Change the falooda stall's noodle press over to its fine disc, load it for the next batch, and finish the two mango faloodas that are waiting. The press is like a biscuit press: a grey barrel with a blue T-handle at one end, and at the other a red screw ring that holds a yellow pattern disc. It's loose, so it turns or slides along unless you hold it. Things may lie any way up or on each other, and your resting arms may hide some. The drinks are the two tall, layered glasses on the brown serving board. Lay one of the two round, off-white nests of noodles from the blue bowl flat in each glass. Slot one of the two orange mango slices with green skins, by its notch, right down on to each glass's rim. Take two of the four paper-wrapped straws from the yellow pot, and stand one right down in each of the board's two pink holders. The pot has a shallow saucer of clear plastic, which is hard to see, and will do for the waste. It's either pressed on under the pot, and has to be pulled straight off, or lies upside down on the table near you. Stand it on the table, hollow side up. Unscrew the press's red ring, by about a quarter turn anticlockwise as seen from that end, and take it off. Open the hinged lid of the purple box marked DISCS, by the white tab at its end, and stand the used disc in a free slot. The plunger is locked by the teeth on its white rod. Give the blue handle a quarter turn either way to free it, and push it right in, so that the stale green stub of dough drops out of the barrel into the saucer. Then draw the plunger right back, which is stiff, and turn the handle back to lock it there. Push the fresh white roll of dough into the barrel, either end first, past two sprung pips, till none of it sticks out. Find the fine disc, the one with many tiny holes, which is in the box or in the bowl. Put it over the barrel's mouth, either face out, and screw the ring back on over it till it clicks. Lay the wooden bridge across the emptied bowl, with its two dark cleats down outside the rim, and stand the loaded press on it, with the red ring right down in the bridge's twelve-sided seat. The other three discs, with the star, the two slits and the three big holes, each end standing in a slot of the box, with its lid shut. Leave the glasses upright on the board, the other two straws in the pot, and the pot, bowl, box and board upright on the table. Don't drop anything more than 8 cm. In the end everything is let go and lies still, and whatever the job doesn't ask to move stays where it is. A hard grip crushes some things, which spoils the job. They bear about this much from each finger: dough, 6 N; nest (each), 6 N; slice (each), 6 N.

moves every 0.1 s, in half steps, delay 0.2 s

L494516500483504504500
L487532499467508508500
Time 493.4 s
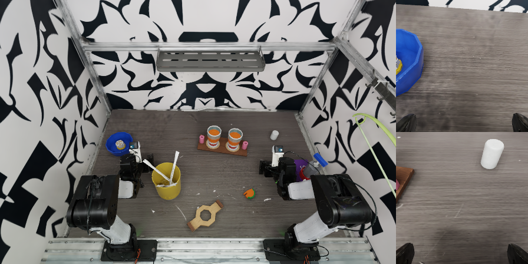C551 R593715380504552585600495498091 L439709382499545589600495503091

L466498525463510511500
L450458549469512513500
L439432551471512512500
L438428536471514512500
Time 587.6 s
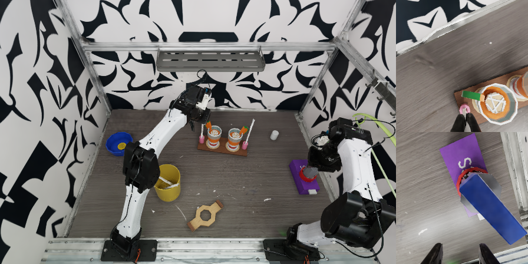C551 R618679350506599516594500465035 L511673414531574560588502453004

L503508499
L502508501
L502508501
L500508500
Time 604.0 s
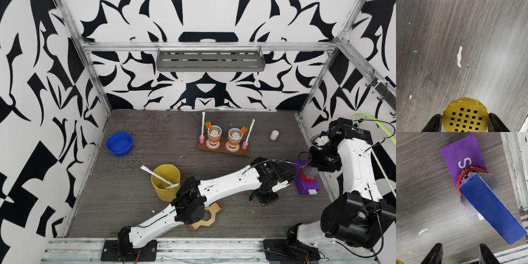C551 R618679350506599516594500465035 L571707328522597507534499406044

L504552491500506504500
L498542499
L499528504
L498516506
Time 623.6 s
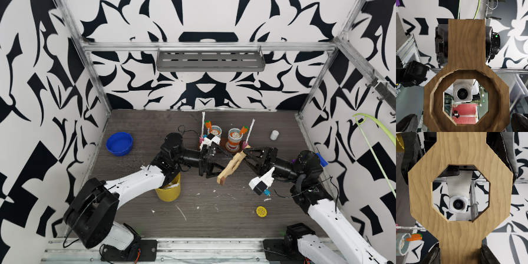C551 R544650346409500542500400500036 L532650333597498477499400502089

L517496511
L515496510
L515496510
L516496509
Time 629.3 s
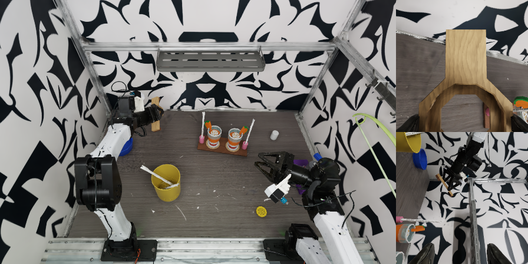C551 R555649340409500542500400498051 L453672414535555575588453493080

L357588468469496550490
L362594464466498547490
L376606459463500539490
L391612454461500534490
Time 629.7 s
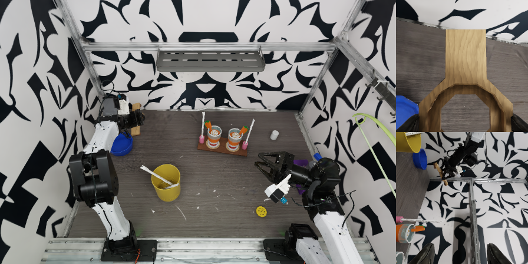C551 R555649340409500542500400498051 L429681413514569571597476504080

L414604452464502524490
L430592455467504519490
L451572461473504513490
L465560464477504508490
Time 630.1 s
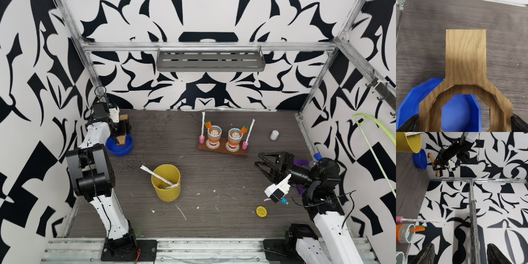C551 R555649340409500542500400498051 L411695408500580560599493509080

L483542472483504504490
L492532477487504501490
L497528480487502499490
L502528479488502497490
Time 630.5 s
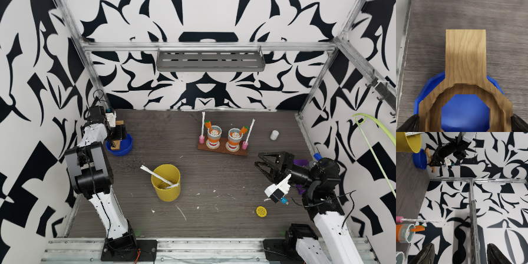C551 R555649340409500542500400498051 L406701406496583555600499509080

L502528479488502497490
L502528479489502496490
L501526481491502496490
L502520486493500497490
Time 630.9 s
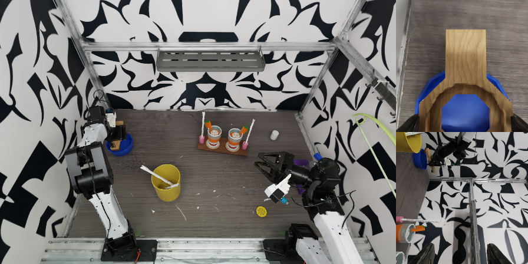C551 R555649340409500542500400498051 L405701405496584554600499509080

L504514489494502498490
L507510492
L506508496
L505506498
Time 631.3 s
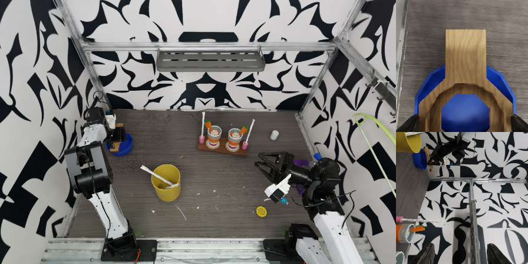C551 R555649340409500542500400498051 L405703404496586552600499509080

L504502500
hold
L503498503
L501498503
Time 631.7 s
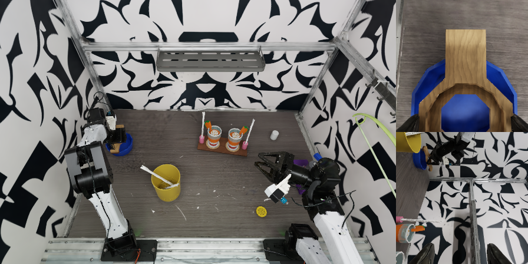C551 R555649340409500542500400498051 L405704403497586550600499508080

L501498503
L501498503
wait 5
L498510506
L496522511502502501490
L497532507
L500538500498502499490
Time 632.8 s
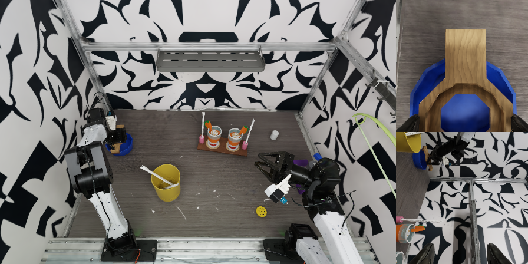C551 R555649340409500542500400498051 L405705403497586550600498508080

L499524497
L497508503
L496500505
L497498503
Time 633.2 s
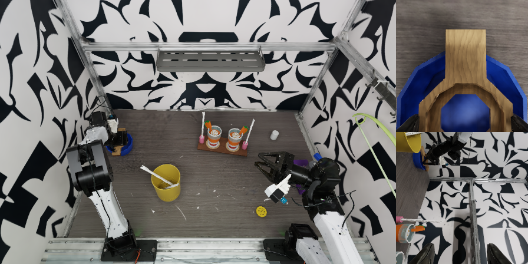C551 R555649340409500542500400498051 L406710403498587549600498507080

L497498503
L497500503
hold
hold
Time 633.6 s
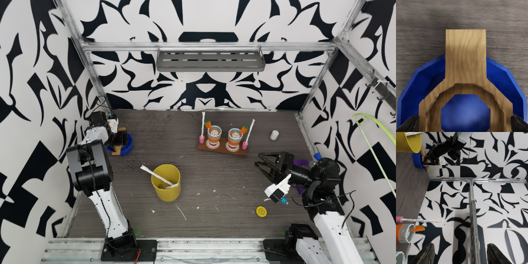C551 R555649340409500542500400498051 L406710403498587549600498507080

hold
hold
hold
R484500530483512517500 L497504497
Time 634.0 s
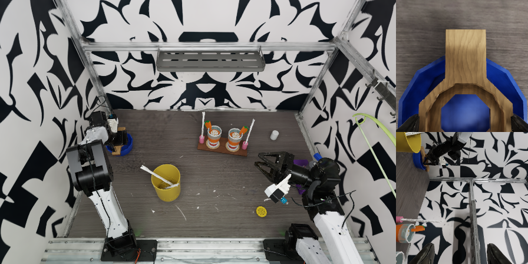C551 R555649340409500542500400498051 L405710404498587550600498507080

R466500562465522533500 L498508495
R429528569443520546513 L498508495500500500514
R407554564428516551513 L499504497500500500511
R398566539423516551517 L502504494498500499509
R397560521425518552511 L504506491496500499500
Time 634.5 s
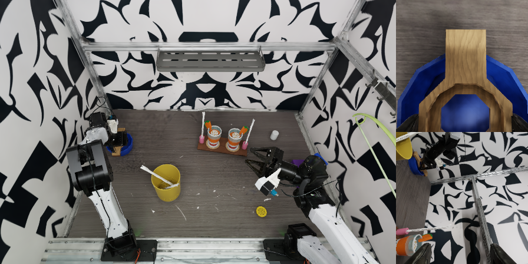C551 R545653345410498543511402519060 L405711403498587550600498507085

R402558491428518551516 L504496484494500498500
R408552472430518551510 L505484483493500497500
R423556450432516546512 L506462481491498496500
R435556437436514541507 L504438484493498497500
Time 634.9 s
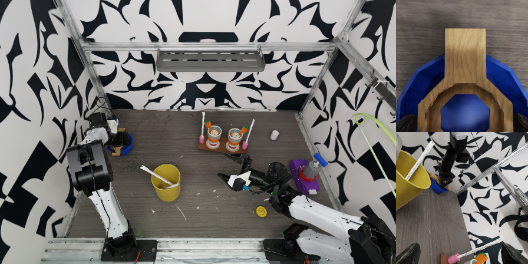C551 R524669344410503543526423559081 L405711403499587550600498507090

R454546436445514534500 L512386492503494499500
R468538440453512531500 L520350493511492500500
R483528450465510523500 L571356485505494498500
R491526453474506517500 L614374479499496493500
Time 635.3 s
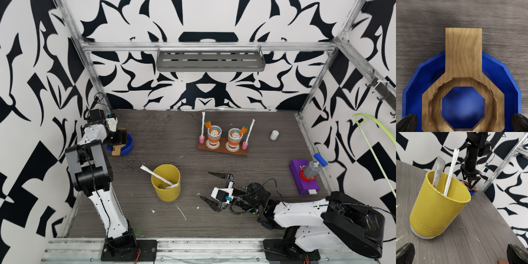C551 R511683331409508541533450580089 L406706402500588547600496507090

R500510474484506513500 L652412464487500490488
R504498489492506510500 L661444448479498487488
R507490499496506509500 L646454432474494490483
R507490499499504508500 L635448423476492495489
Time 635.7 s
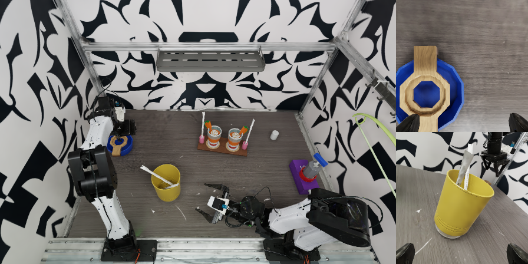C551 R508689323409509541535463586089 L424690402505588547600493504082

R506492496500502506500 L628438413477490497483
R506494496 L622434405478490500488
R504498495 L614432393480490503483
R503498497 L604436382479490504488
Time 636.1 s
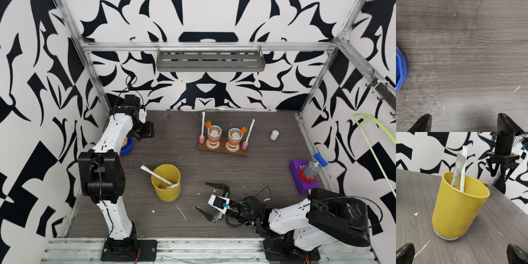C551 R508688324410508543538465586089 L449687393511593535599488501060

R501496496 L591438371480490507482
L583438363478490511488
L571434361482490512490
L563432359486492514495
